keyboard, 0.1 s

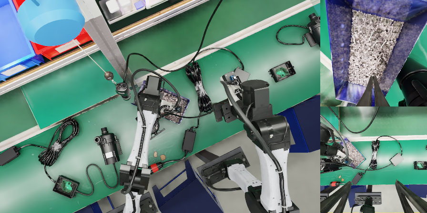R 221 774 97, -19 89 41, 91 1 41, 92. L -15 1023 104, 13 99 5, -18 7 -98, 2. Camera 1087, 0 100 10, 100 0 0

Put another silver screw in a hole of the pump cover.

L> r1 w1 i1 x2
